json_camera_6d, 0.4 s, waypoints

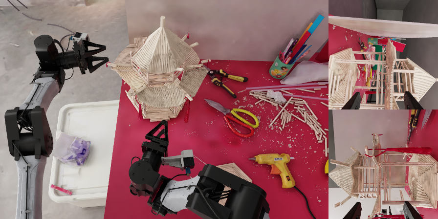R -1 57 820, 33 -82 47, -1 50 87, 56. L -209 -191 967, 97 -19 14, 2 -53 -85, 56. Camera 887, 1 -50 -87
{"right": {"position": [-0.001, 0.057, 0.820], "rotation": [0.945, 0.288, -0.157, -0.007, 0.497, 0.868], "gripper": 0.056}, "left": {"position": [-0.209, -0.191, 0.967], "rotation": [-0.234, -0.827, 0.511, 0.016, -0.528, -0.849], "gripper": 0.056}}

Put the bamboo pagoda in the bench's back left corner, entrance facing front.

{"right": {"position": [0.003, 0.057, 0.810], "rotation": [0.943, 0.285, -0.175, 0.009, 0.504, 0.864], "gripper": 0.056}, "left": {"position": [-0.213, -0.202, 0.953], "rotation": [-0.260, -0.823, 0.505, 0.014, -0.527, -0.850], "gripper": 0.056}}
